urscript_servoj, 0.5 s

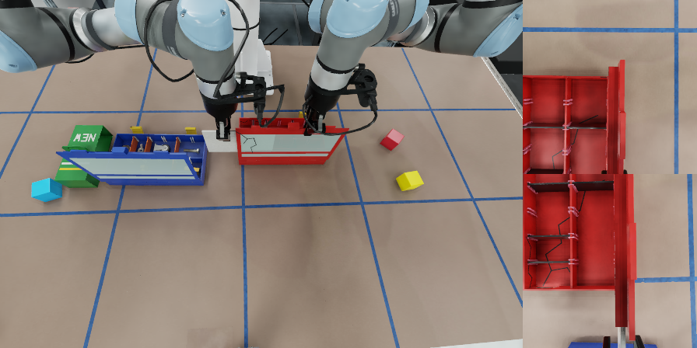R joints 35 -39 97 -109 115 -25, 446 -45 197, -3 0 -100, 100 -2 -3, 24. L joints -41 -127 -110 -71 -117 -148, 451 178 218, 0 0 -100, 100 -2 0, 14. Camera 803 7 704, -41 7 -91, 5 100 5
servoj([0.6088, -0.6842, 1.6885, -1.9083, 2.0058, -0.4416]) # right
rq_move(184) # right
servoj([-0.7175, -2.2214, -1.9224, -1.2387, -2.0476, -2.5761]) # left
rq_move(214) # left

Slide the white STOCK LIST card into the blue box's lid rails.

servoj([0.6041, -0.6881, 1.6831, -1.8976, 2.0031, -0.4388]) # right
rq_move(186) # right
rq_move(254) # left
